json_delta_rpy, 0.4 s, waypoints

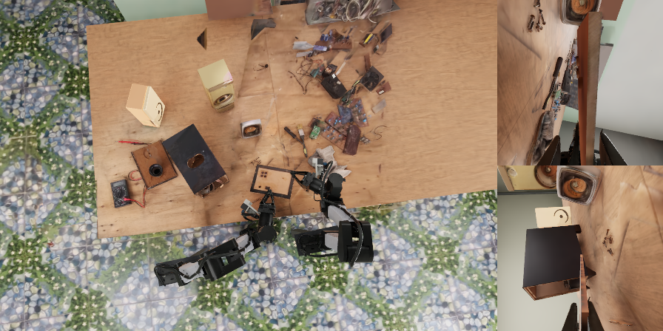R 311 -235 107, 66 71 -25, -18 -17 -97, 6. L 249 -119 94, 93 -36 -7, 14 17 98, 30. Camera 157 -2 1307, 19 -4 -98, -20 -98 0

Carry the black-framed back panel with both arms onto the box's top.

{"right": {"position": {"x": -0.1, "y": 0.2, "z": 0.1}, "rotation": {"roll": -0.1, "pitch": -0.1, "yaw": 0.1}, "grip": 0.00}, "left": {"position": {"x": 24.7, "y": 57.4, "z": -10.2}, "rotation": {"roll": 1.3, "pitch": 1.7, "yaw": 3.3}, "grip": 0.33}}
